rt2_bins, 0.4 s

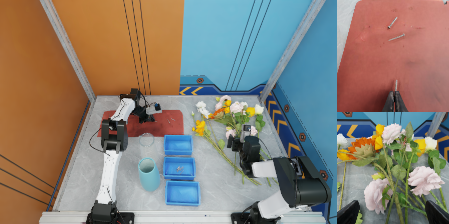R 380 -314 84, 90 -14 -41, -13 -99 6, 94. L 534 156 25, 9 -58 -81, -99 -13 -2, 3. Camera -121 55 900, 63 1 -77, 0 -100 -1

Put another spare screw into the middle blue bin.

0 128 128 128 128 128 128 0 118 144 151 127 127 128 255
